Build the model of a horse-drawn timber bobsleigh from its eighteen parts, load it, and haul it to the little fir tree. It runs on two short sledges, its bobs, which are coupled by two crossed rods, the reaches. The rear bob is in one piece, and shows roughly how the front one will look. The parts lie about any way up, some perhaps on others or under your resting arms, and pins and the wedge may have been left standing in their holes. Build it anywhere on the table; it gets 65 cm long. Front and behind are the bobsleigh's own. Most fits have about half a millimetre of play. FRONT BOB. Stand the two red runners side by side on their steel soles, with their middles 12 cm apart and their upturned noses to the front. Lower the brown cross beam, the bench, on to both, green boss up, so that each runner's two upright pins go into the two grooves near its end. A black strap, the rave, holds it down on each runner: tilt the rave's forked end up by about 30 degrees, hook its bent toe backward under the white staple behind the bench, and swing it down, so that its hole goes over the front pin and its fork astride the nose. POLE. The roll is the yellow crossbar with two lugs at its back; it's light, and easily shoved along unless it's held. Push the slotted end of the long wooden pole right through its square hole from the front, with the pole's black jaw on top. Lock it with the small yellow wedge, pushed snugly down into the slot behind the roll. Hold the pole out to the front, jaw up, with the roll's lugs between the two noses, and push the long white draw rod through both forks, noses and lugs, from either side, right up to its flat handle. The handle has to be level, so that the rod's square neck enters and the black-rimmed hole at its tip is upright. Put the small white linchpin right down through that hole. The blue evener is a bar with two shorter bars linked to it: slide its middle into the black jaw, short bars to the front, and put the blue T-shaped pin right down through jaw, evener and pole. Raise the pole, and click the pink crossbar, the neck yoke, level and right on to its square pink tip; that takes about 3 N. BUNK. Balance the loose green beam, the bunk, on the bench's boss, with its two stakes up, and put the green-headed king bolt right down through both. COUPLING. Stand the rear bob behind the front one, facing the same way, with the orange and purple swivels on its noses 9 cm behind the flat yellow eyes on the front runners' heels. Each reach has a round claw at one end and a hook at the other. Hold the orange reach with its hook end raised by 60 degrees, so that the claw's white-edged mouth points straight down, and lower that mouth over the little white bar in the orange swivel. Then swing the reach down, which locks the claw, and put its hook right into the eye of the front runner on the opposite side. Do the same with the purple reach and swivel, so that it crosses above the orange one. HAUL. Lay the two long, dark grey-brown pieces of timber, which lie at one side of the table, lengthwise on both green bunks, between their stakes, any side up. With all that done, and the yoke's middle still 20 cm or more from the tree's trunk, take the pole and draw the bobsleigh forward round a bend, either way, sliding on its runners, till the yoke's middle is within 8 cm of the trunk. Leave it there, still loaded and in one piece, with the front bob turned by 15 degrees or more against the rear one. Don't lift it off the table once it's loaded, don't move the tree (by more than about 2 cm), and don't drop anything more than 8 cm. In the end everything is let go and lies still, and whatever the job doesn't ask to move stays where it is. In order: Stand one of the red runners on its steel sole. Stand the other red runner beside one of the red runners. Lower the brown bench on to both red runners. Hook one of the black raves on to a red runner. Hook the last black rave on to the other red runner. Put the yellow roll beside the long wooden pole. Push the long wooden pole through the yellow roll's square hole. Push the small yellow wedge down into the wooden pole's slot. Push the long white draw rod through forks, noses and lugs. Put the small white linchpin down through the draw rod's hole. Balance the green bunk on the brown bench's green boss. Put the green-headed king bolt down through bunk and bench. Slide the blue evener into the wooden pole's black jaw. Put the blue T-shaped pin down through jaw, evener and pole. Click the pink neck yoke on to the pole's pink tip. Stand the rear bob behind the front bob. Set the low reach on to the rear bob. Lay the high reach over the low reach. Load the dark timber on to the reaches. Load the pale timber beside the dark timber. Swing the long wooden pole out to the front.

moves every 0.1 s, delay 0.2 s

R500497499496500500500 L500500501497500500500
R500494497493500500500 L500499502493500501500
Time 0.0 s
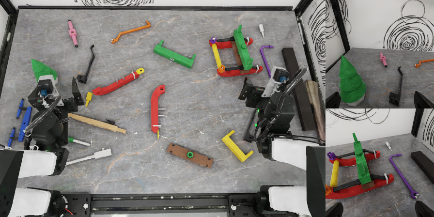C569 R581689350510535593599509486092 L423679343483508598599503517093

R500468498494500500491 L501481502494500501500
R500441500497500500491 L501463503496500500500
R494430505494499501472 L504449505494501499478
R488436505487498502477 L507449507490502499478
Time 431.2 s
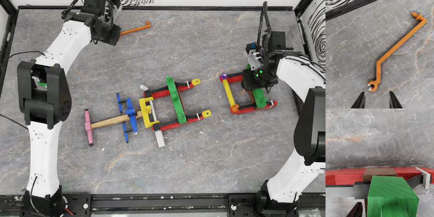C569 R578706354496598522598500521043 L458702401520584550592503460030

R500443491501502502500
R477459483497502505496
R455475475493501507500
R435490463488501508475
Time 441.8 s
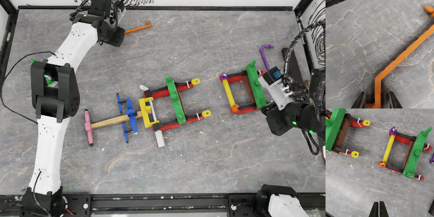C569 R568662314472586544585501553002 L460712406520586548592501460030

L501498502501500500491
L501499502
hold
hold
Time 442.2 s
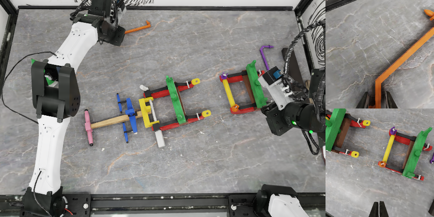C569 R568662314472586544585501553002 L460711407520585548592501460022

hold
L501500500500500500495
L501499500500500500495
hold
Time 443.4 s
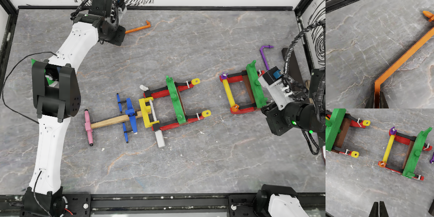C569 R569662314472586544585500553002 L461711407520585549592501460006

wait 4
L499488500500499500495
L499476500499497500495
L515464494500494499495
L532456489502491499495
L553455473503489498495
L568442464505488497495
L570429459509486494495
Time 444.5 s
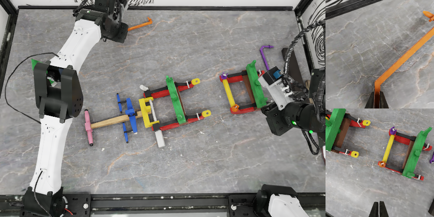C569 R569662314472586544585500553002 L466708405518586548593500465006

L565421463513484492495
L554426459513482490495
L549432458513480489495
L544437452513480487495
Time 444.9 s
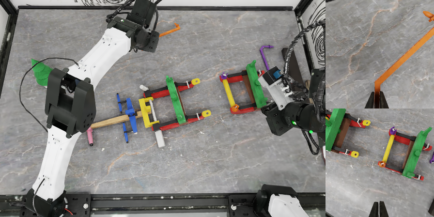C569 R569662314472586544585500553002 L492696389518585550595498470006

L542437449514480485495
L540437443514480482495
L538434441515479479495
L532436439515477474495
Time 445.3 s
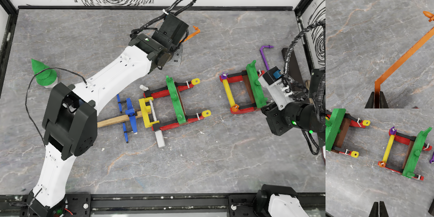C569 R569662314472586544585500553002 L509684370517580558598492482006

L527438437515475471495
R490497508499499508500 L524444434513473465495
R481495516498497515500 L524448433511471459495
R470495530494495526507 L527466450508468456495
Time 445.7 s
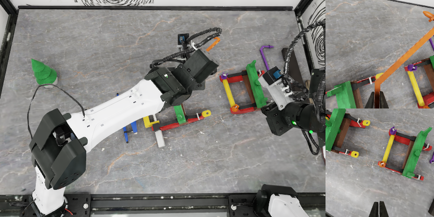C569 R569662314472585544585500553002 L523672346522570568597474495006

R463495540492494534507 L529482468505465453495
R461498549489495540521 L529503497503465458495
R462498551488495542518 L525525518501466465495
R465496547490496539510 L519532524500472474495
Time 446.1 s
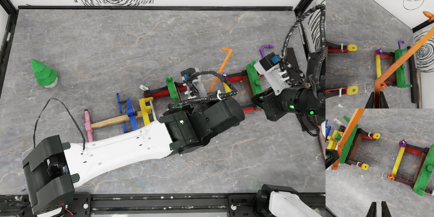C569 R562662324454581536581521555011 L536666326530557577579440514006

R469497542492497535500 L515520521502478479495
R471501524494498525500 L507495515504485483495
R472503510496498517500 L504479512505490487495
R478500502498498511500 L500477508505493491495
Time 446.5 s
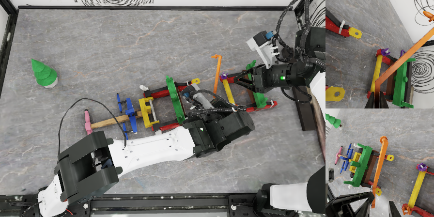C569 R554665339430566527568552551024 L543682329521555581560428534006

R484502497497498508500 L498481507505495495495
R491504495496499507500 L497484506504496497495
R493505494496499506500 L497484506504496498495
R493505493496498506500 L497486505503497498495
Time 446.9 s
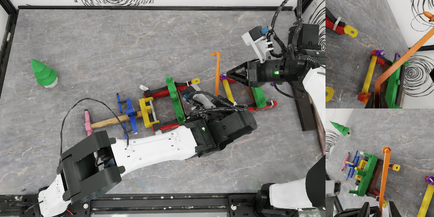C569 R550664342425561527564556552024 L544680331522553582553423535006

R493505493496498505500 L498488504503498499495
R494504494496498504500 L497493502
R496503496497499503500 L498494501
R497503497497499502500 L499495500
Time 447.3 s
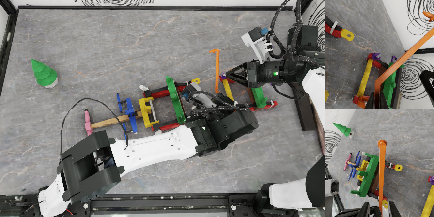C569 R549665342424559526563558552025 L544678332520550584551421534006

R499504497 L500495500
R499503498 L500496500
R500502498 L500496500
L500496500
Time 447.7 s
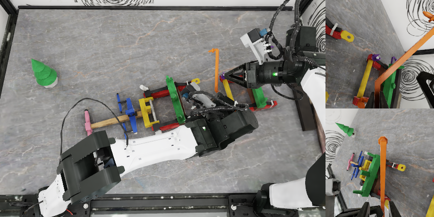C569 R548665341422557524561561551025 L543678332520550585551421534006

L500496500
L500497500
hold
hold
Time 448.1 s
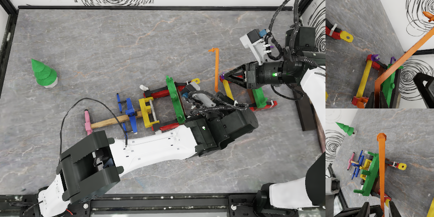C569 R548665341422558524561561551025 L543677332520549585551421534006

hold
hold
R496504505502501500500
R491508508502502501500
R485511510502502501500
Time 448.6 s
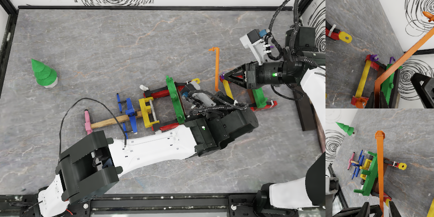C569 R548666341422558523561562550025 L543676332520549585551421534006

R483510512503502501500
R485508512503502500500
R488508512503502500500
R495505511503502499500
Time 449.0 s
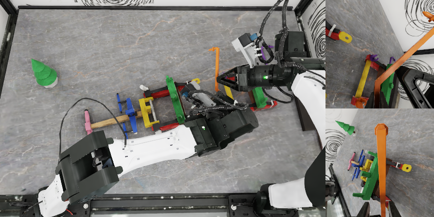C569 R543670341420556522559563550025 L543676332520549585551421534007

R499502510503502498500
R502500509503503498500
R502499508503502498500
R502500507502502498500
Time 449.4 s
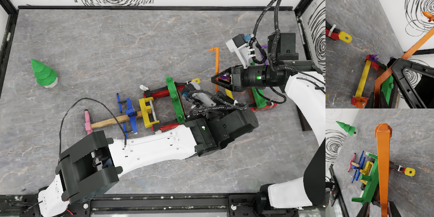C569 R540671342420555522558564551025 L543676332520549585551421534007

R502500507502502498500
R502500506502502498500
R502500505502501498491
R501500503501501499491
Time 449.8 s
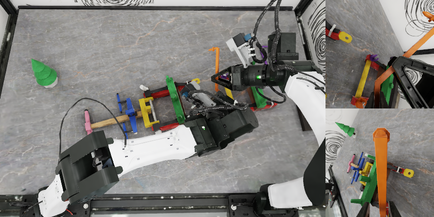C569 R540671342420556523559563551025 L543676332520549585551421534007

R501499502501500499495
hold
hold
hold
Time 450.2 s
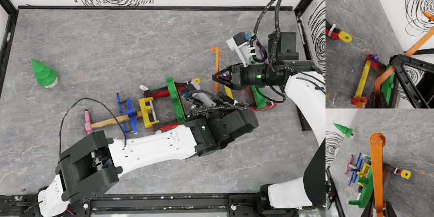C569 R540672343421557525560562551017 L543676332520549585551421534007

R500498500
R500498500
R500498500500500500484
R500498500500500500484
R500498500500500500494
R500498500500500501494
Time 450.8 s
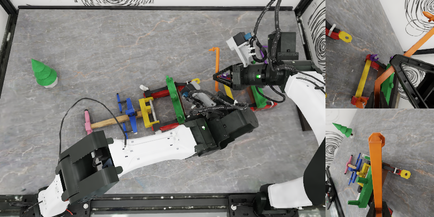C569 R540672343421557525560561551007 L543676332520549585551421534007

R499498500500500501494
R499499499
R500499500
R500499500
R499499499
R499499499 L499501499500500500514
L499501499500500500512
L499501499499500500509
hold
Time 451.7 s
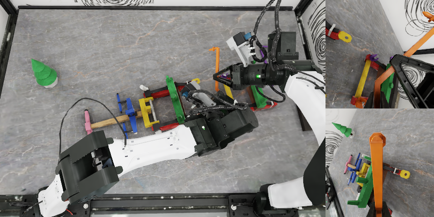C569 R541672344422557525561561551007 L543677332520549585551421534013

hold
L501498500
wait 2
R504501501507498496494 L499493490500501501500
R509503501515497491494 L497487481501502502500
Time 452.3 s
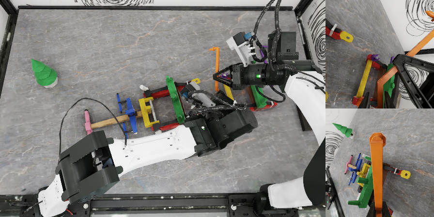C569 R540672344421557525560562551007 L543677332520549585551421534018

R513505498524494485494 L496484474501510509500
R517506495531492480494 L494485469502517515500
R519505495536490476494 L491496474503526526500
R521506496538490474494 L489506480504533534500
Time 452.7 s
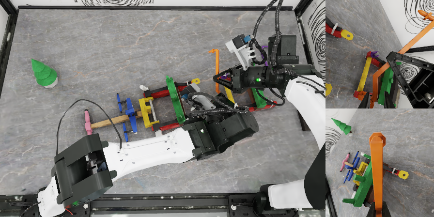C569 R541673342423557528560552560007 L543673328523550584554422532018

R521509498534492476494 L490513483506538538500
R521511500530494478494 L492515483507542539500
R517517504521497484494 L492512484510545536500
R513522505512499488494 L494508483512547534500
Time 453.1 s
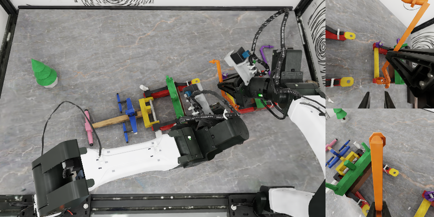C569 R544674338430560538559519578007 L539673320531556577580441510018

R511517506507501492494 L494507481514548531500
R510511507505502493494 L497505480516549529500
R509507507504502495494 L496506479517549526500
R509507506502503495494 L495505480518548524500
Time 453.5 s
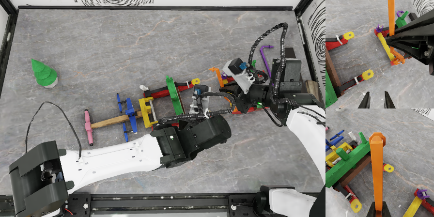C569 R546678337433560543557505582007 L534677315542563565591472469018

R508508505501503495494 L495504482517543519500
R508508504500503496494 L497502484517539515500
R507508503500502496494 L500501487514530510500
R505506502500502497494 L501500490511524506500
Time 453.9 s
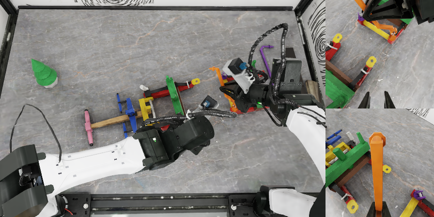C569 R547678338434560545557502582007 L529679309551568553572499431018

R503504501 L504498495508515502500
L505497499506510500500
L506497501504506498500
L505497501503504498500
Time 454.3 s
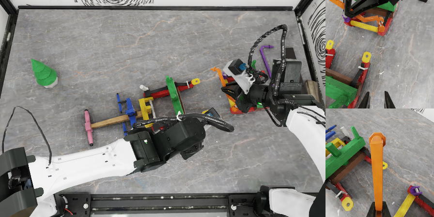C569 R548680338437562546559500581007 L528680306556568547556511418018

L505498501502502498500
L505498501502502498500
L504498501502501498500
L503499501
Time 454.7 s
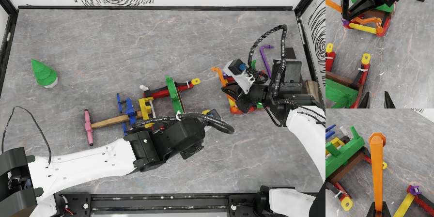C569 R549680339437562546559500581007 L528679306557568546553512416018

hold
hold
hold
hold
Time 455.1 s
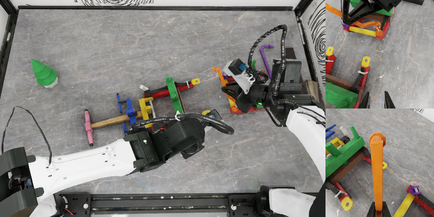C569 R549680339437562546559500581007 L529679307559566547553513416018

hold
R500499500501499501494
R500500500
R500500499502498502494
R500501498501498502494
R500501498501498503494
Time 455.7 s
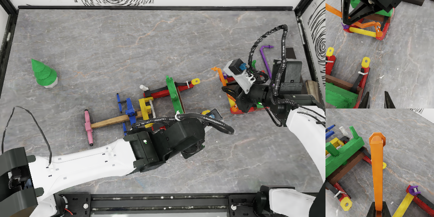C569 R549680339437562547559499581007 L529679307559566547553513416018

R499500498501498503494
R498500498501498502494
R498500498
R498499499
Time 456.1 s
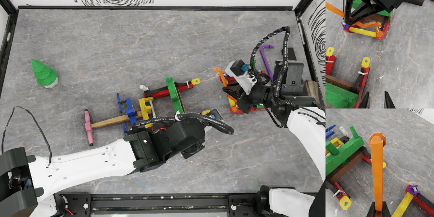C569 R549681339436561547559499581007 L529679307559566547553513416018

R498500499
hold
hold
hold
